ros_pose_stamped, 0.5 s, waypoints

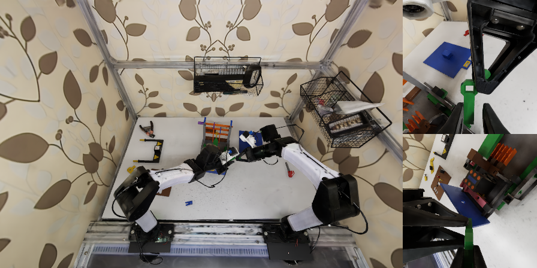R 296 -105 179, 9 76 -65, 41 -62 -67, 8. L 295 -66 165, 42 -78 -47, -91 -38 -18, 24. Camera -127 70 889, 63 1 -78, 1 -100 -1
right_pose: {position: {x: 0.2959, y: -0.1049, z: 0.1794}, orientation: {x: -0.891, y: -0.173, z: -0.130, w: 0.400}}
right_gripper: {position: 0.0077}
left_pose: {position: {x: 0.2945, y: -0.0663, z: 0.1654}, orientation: {x: 0.687, y: -0.511, z: 0.469, w: 0.217}}
left_gripper: {position: 0.0235}

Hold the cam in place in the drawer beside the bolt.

right_pose: {position: {x: 0.2942, y: -0.1054, z: 0.1782}, orientation: {x: -0.892, y: -0.172, z: -0.126, w: 0.400}}
right_gripper: {position: 0.0000}
left_pose: {position: {x: 0.2804, y: -0.0382, z: 0.1826}, orientation: {x: 0.686, y: -0.512, z: 0.470, w: 0.216}}
left_gripper: {position: 0.0242}
